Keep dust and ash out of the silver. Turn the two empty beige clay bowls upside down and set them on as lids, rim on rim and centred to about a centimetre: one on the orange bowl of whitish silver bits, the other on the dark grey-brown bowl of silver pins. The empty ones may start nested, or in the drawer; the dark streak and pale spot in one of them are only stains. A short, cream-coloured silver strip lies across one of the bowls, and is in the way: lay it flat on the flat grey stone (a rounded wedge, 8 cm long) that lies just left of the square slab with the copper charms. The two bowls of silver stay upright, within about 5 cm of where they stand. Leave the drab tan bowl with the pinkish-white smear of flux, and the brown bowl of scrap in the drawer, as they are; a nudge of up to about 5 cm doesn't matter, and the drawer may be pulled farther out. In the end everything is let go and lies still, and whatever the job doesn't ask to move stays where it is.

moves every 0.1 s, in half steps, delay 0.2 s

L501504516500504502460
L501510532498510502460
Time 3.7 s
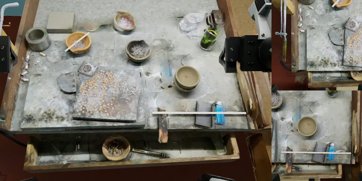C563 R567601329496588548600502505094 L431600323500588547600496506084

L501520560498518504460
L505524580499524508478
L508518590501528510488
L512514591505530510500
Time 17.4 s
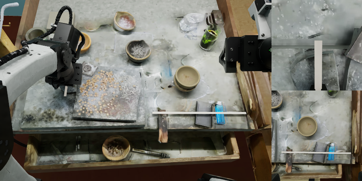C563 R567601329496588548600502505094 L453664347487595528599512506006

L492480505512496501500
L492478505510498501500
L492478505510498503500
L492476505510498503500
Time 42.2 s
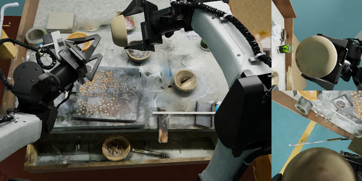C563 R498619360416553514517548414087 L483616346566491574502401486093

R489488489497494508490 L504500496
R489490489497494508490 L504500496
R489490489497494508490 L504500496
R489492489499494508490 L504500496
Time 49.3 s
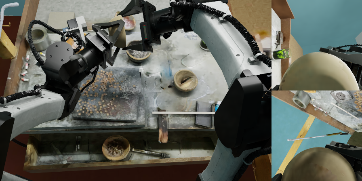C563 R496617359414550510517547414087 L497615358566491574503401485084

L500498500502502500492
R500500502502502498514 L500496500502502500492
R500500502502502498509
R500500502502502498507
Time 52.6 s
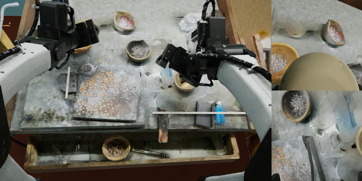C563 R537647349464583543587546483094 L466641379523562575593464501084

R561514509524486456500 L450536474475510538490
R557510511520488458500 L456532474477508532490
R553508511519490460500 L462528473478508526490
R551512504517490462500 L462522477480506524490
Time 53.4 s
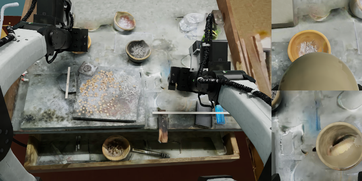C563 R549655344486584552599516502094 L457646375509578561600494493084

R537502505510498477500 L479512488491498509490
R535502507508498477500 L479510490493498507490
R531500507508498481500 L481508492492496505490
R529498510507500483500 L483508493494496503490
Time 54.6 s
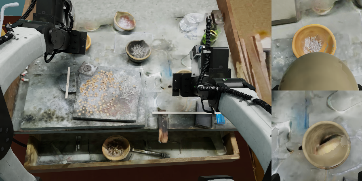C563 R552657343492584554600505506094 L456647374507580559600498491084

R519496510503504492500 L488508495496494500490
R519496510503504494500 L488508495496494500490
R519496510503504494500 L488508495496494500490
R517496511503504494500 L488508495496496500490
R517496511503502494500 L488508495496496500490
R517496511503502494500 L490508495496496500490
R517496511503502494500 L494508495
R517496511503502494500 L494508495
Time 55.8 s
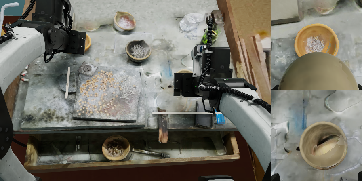C563 R554656344494583555600503505094 L455647374506581559600498492084

R504498506 L496506494
R502500504 L496506494
L496504496
L496504496
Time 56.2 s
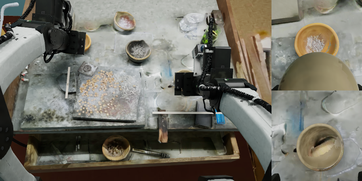C563 R555656344495583556600502505094 L455648374506581558600498492084

L496504496
R501510508 L497510510
R501520512 L498516522
R500540520 L498526548
R500560522 L499532564498498498490
R502562518 L499526560
R502552520 L500526550
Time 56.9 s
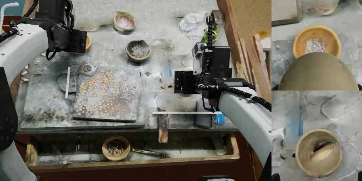C563 R555659347496582557600502505094 L455652380506582557600498492084

R500540526 L501524538
R500536526 L501522538
R502532520 L501520532
R502526520 L500518526
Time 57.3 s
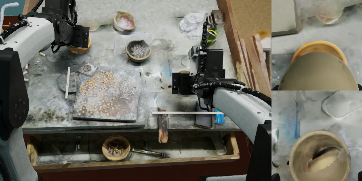C563 R554666350496583556600502505094 L455658387506583556600498492084

R502522518 L500514520506500496490
R502520518 L500510520506500496490
R502516518 L502510520508500495490
R502512520 L504510520508500495490
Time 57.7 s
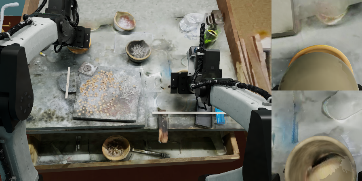C563 R554669352496583556600501505094 L455661389505584555600498493084

R502510520 L504510518508500497490
R502506522 L503512516506500497490
R502502522 L505510512506500496490
R502500520 L505508510506500496490
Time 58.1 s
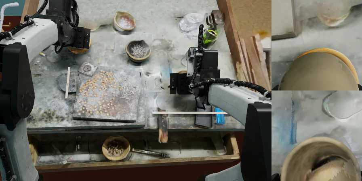C563 R554671352496583555600501505094 L455663390505583555600498493084

R501500516 L505502508506500496490
R501502514 L504504506
R501502514 L504504504
R501502514 L504504504
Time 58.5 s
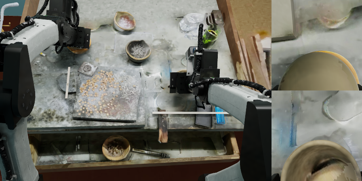C563 R554670353496583556600501505094 L455663391505583556600498493084

R501502514 L504506504
R501502514 L504506504
R501502514 L504506504
R501502510 L504506504
R502500504 L504506504
L504506502
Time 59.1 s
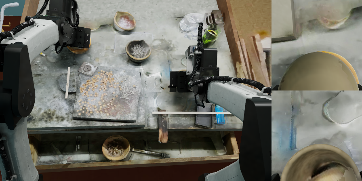C563 R554671355496583556600501505094 L455663391505582557600498493084

L502508498
L502510496
L501510494
L501510494
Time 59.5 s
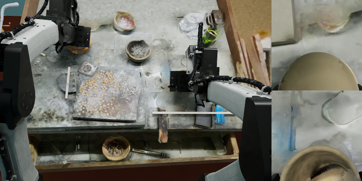C563 R554671355496583556600501505094 L455662392505581558600498493084

L501510494
L501510494
L501510494
L501510494
L501510494
L501510494
L504508496
L504504498
L504502500
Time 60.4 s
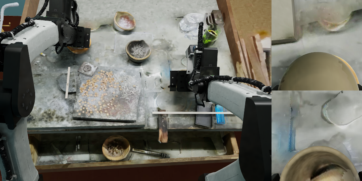C563 R555670355496583556600501505094 L454663391505582557600498494084

hold
L504500500
L506500497
L506500496
L507500493
L509498493
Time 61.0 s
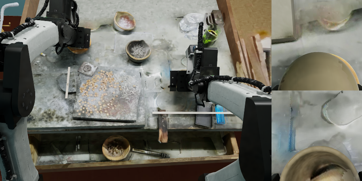C563 R555670355496583556600501505094 L455664391506582557600497494084

L509498493
L509498491
L507498491
L507498489
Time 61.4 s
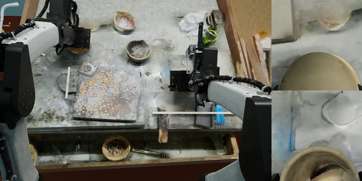C563 R555670355496583556600501505094 L455664391506581558600497494084

L507498489
L507498489
L507498489
L507498489
L503498490
L503498490
L503498490
L503498490
L503498490
L503496490
L505494490
L507492489
L507490487
L509490487
L509490487
L509490487
L509490487
L509490487
L509490487
L509490487
L507490489
L507492491
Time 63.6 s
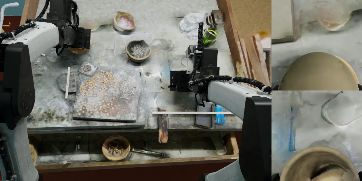C563 R555670355496583556600501505094 L455664391506581558600497494084

L505492494
L504490496
L504490496
L504492496
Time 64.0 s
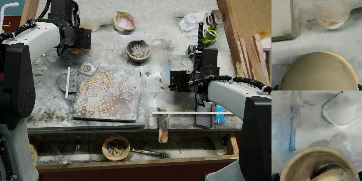C563 R555670355496583556600501505094 L455664391505581558600497495084

L504492496
L504490496
L504490496
L504490496
L504490496
L504490496
L504490496
L502492500
L500492504
L501492506
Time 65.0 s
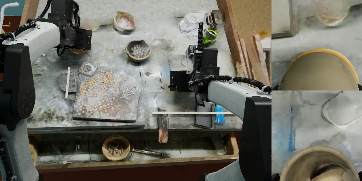C563 R555671355496583556600501505094 L456664389505583556600497494084

L501492506
L501490506
L501492506
L501492506
R500500500500500500492 L501492506504502500514
R500500500500500500492 L501492506504502500511
R500500500500500500484 L501492506504502500508
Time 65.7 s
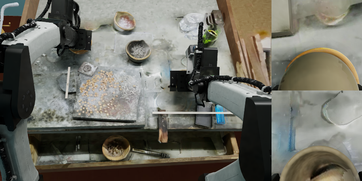C563 R555671355496583556600501505091 L456664389505583556600497494085

R498500500500500500484 L499490508
R498500500500500500484 L495490508
R498500500500500500492 L495490508
R498500500500500500492 L495490508
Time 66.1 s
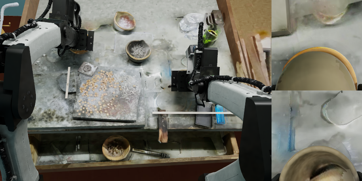C563 R555671355496583556600501505085 L457664389506583556600497494093

R498488498500500500492 L495482506
R500478496 L494472504
R494450495500500504490 L493448491
R489424493501502508490 L492428477
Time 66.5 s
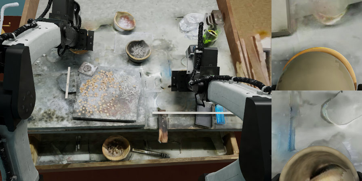C563 R555670355496583555600501505085 L457663389506583556600497494093

R472410500502506522490 L497420466505496494500
R457404514505512534490 L500426458509494489500
R439422519502516546490 L511452469512488477500
R427438518496518552490 L523472486515484469500
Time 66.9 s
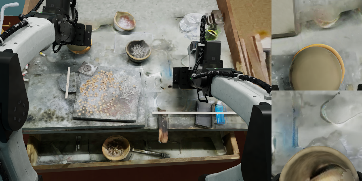C563 R554662355494584553600506501085 L456650384507580560600496494093

R415444515493518557490 L533480507521482460500
R411448518489518559490 L540472521528482453500
R413456515485518561490 L542456524534482449500
R415462513481518562490 L543442528538482447500
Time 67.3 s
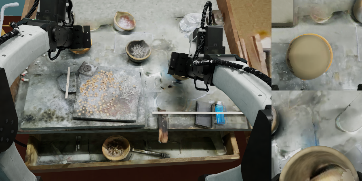C563 R544653360479582553595530490085 L460649378515576563598478503093

R414460507479516560490 L544432526537484445500
R412454508477516560490 L544428524537486445500
R410450506475514558490 L544428516537488443500
R412448504473514559490 L543426510535490441500
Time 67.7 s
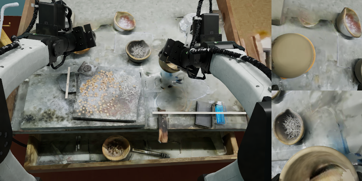C563 R535649362466580549585549479085 L465645377524565572590458508093

R413450497469514559490 L542424502535494441500
R415450493467514557490 L544418500535496439500
R415448489465512555490 L543414492533500439500
R415446489463512555490 L543412486533502439500
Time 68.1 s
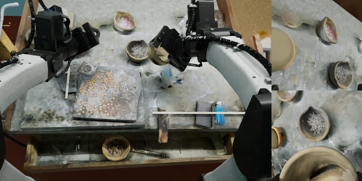C563 R524641364450576542566565462085 L470640373536548580573432508093

R416444485460510554490 L540410476531504439500
R418444483458510554490 L540410471531506439500
R420442479456508552490 L539408461529510439500
R422442477454508550490 L536408455529514439500
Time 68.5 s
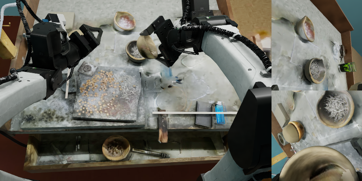C563 R515635364439571536551569449085 L475634367546533582555416503093

R424440474452506548490 L533408445527516441500
R429444472454504546490 L531410443525518446500
R441454473461500537490 L526420458522516456500
R449460472465500533490 L521428462521514464500
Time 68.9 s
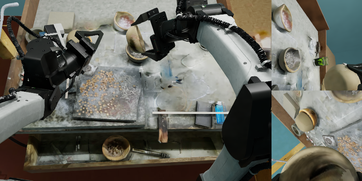C563 R507628364428564527534566433085 L479628357556515581530405497093

R454462474468498529490 L515438467520514470500
R456464476470498529490 L513448465518512474500
R458464478474496526490 L512450471518512478500
R464468477478496524490 L510454475516510481500
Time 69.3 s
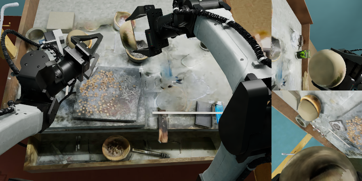C563 R502624362423560522525559423085 L482623351562504578514401493093

R466470479480494522490 L508458481517508485500
R466470477480494520490 L507462483515506489500
R466468479482494520490 L505466486515506491500
R466468477482494520490 L505468486515504491500
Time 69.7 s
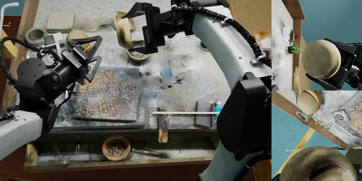C563 R500621362420557518520554418085 L483620347565497576506401491093

R470472478484494519490 L503470490513504493500
R472476480485492517490 L501474494514502495500
R474480480487492515490 L500472498514502495500
R476480482489492515490 L500476500514502497500
